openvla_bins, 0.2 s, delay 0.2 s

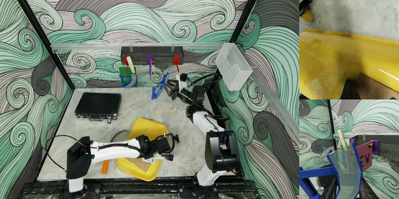R 92 -90 802, -79 -55 28, 60 -58 55, 34. L 15 293 823, 12 32 94, -26 92 -28, 0. Camera 908, 0 -64 -77

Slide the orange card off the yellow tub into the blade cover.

128 128 128 128 128 128 0 126 132 124 128 128 128 0
